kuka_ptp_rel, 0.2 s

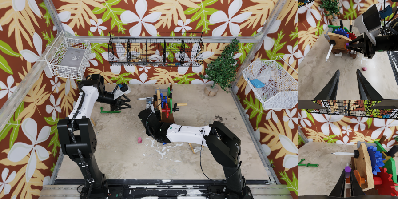R joints 57 118 80 13 52 17, 399 76 182, 96 4 -27, 6 -100 5, 11. L joints 4 106 97 -70 56 77, 384 190 236, 15 -82 -56, -98 -17 -2, 36. Camera -125 85 874, 64 -1 -77, -1 -100 0

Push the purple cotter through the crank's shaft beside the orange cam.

R: PTP_REL {A1 -0.02, A2 0.07, A3 0.00, A4 0.07, A5 -0.02, A6 0.02}
R: GRIP(0.0)
L: GRIP(36.1)
